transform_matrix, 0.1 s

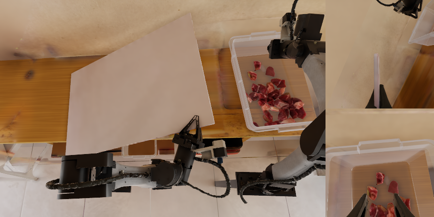R 487 -351 185, 62 1 -78, 1 -100 0, 39. L 178 -36 265, 94 -31 16, 2 -42 -91, 3. Camera -6 22 872, 34 7 -94, 2 -100 -7
right matrix: 0.782 0.011 0.623 0.487 0.009 -1.000 0.006 -0.351 0.623 0.001 -0.782 0.185; gripper: 0.039
left matrix: -0.346 0.020 0.938 0.178 -0.853 -0.424 -0.305 -0.036 0.392 -0.905 0.164 0.265; gripper: 0.003

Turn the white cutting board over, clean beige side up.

right matrix: 0.782 0.012 0.623 0.486 0.010 -1.000 0.007 -0.350 0.623 0.000 -0.782 0.184
left matrix: -0.369 0.030 0.929 0.177 -0.840 -0.439 -0.319 -0.038 0.398 -0.898 0.187 0.272; gripper: 0.000
